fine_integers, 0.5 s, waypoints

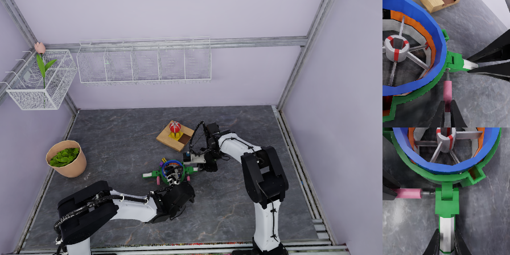R 353 -103 31, -2 44 -90, 100 8 2, 18. L 282 -49 33, 74 -33 -58, 6 -84 54, 10. Camera -106 -60 888, 63 -1 -78, -2 -100 -1
35324,-10260,3110,-18813,-20517,-4507,1842,28187,-4942,3320,23942,3884,10430,960

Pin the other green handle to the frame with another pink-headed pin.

35337,-10250,3134,-18815,-20508,-4522,0,29778,-4659,3248,23963,3914,10477,0
